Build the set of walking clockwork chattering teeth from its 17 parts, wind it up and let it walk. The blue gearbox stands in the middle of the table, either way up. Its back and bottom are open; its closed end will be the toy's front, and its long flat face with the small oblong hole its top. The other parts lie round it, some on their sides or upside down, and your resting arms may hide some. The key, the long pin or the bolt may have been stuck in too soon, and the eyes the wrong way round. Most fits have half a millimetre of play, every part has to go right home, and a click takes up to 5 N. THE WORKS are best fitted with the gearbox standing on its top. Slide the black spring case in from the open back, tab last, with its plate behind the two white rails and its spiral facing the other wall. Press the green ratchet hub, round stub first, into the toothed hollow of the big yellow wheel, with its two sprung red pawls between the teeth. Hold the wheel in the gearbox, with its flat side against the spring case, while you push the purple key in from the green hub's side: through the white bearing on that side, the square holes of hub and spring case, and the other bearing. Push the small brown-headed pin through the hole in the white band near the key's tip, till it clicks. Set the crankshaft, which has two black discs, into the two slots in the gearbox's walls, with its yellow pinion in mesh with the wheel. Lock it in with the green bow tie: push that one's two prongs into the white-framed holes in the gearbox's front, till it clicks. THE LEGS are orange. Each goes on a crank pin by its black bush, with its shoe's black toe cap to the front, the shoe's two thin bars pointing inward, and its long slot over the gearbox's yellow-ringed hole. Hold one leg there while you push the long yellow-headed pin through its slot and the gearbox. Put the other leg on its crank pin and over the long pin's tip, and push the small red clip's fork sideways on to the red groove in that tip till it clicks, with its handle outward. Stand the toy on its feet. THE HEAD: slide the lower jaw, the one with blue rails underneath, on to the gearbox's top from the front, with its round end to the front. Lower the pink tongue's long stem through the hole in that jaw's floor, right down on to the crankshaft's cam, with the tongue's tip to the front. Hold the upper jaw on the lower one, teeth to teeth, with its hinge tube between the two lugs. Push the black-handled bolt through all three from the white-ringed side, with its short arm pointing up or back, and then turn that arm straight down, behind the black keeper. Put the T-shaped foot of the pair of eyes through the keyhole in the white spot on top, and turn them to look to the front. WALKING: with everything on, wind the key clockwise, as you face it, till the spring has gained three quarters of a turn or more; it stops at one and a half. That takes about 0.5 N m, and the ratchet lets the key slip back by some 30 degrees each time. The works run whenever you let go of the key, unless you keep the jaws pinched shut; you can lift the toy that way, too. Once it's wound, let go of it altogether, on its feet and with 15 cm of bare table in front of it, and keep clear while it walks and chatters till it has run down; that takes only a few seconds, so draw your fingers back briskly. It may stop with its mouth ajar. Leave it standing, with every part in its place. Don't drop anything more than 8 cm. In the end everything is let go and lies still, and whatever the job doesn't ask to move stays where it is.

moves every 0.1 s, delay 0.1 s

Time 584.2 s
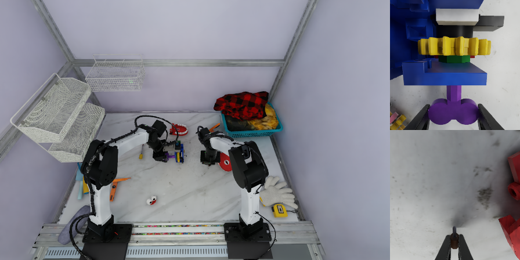C552 R521722358500600498600500495009 L462714366527596501505499400054

R496499505502496501493
R497502505502497501493
R497504505502498501493
R497506505
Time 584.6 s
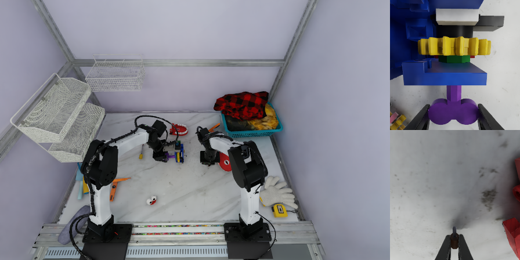C552 R520723358500600498600500498009 L462714366527596501505499400054

R498507504
R498505503
R499503502
hold
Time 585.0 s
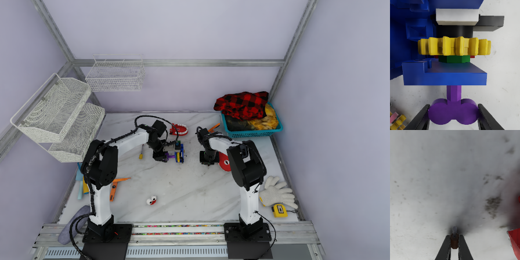C552 R520725359499600499600501498009 L462714366527596501505499400054

hold
hold
R500501500501499500516
R500501499501499500516
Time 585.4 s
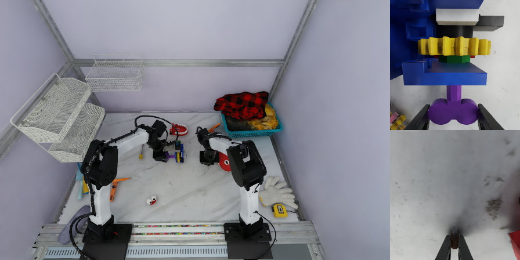C552 R520725359499600500600501499010 L462714366527596501505499400054

R500500500501499500513
hold
hold
hold
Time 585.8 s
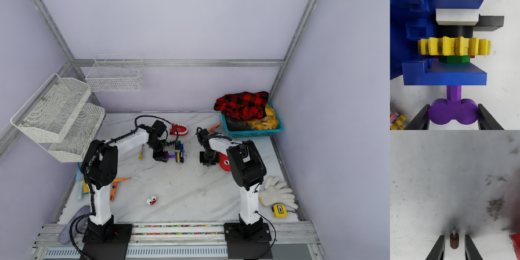C552 R520725359499600500600501500023 L462714366527596501505499400054

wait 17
R500489500
R500478500
R500473499503501500500
R500469499505501500500
R500475498512501500500
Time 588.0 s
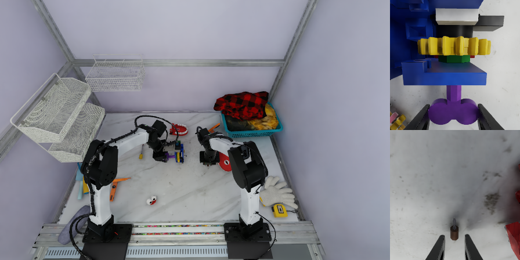C552 R520722359499600502600501500023 L462714366527596501505499400054

R501485495516501500500
R503494492519502499500
R500496498524503500500
R498495505528504501500
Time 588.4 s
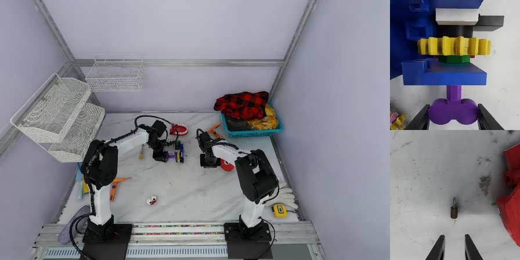C552 R520719353499599515600500503023 L462714366527596501505499400054

R497493509530504502500
R496491513531505503500
R496489514531505503500
R496488517525505503500
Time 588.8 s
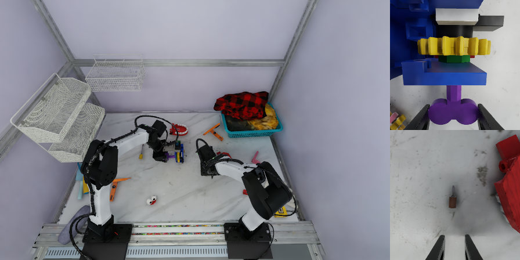C552 R521720349500593537600498504023 L462714366527596501505499400054

R496487517525505504500
R496486516526506504500
R497488512521505504500
R496486512521505504500
